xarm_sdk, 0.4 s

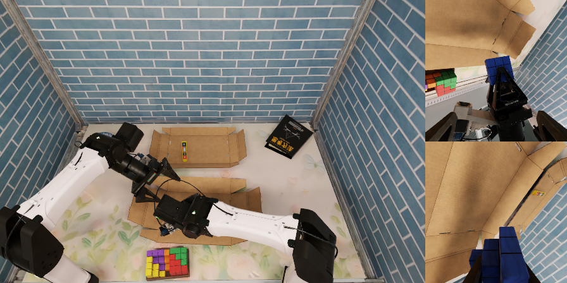R 228 -22 153, 63 -2 -77, 69 48 55, 35. L 250 68 229, -15 -72 -68, 43 -67 61, 90. Camera -119 -62 895, 64 -1 -77, -1 -100 0
right.set_servo_cartesian([227.9, -22.3, 152.6, 144.6, 18.5, 112.2])
right.set_gripper_position(329)
left.set_servo_cartesian([249.9, 68.2, 228.6, 138.2, 24.3, 12.7])
left.set_gripper_position(844)

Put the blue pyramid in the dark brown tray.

right.set_servo_cartesian([222.4, 3.7, 204.8, 130.5, 40.1, 133.2])
right.set_gripper_position(275)
left.set_servo_cartesian([249.4, 56.7, 241.9, 135.0, 30.6, 14.4])
left.set_gripper_position(850)
